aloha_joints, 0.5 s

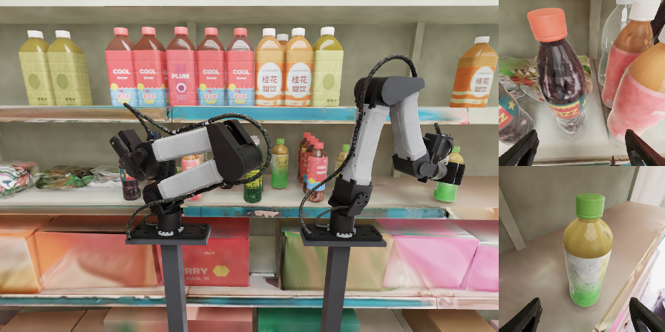R joints -70 99 33 51 -22 -7, 210 -620 127, 66 -71 -24, -73 -68 2, 86. L joints 64 26 10 -25 59 38, 198 308 128, 94 -2 -33, -3 -100 -3, 85. Camera -654 8 391, 96 1 -28, 1 -100 0
[1.120, 0.449, 0.178, -0.432, 1.030, 0.655, 0.92, -1.220, 1.732, 0.574, 0.897, -0.383, -0.128, 0.92]

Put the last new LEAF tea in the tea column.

[1.281, 0.653, 0.148, -0.233, 1.207, 0.732, 0.92, -1.220, 1.732, 0.574, 0.897, -0.383, -0.128, 0.92]
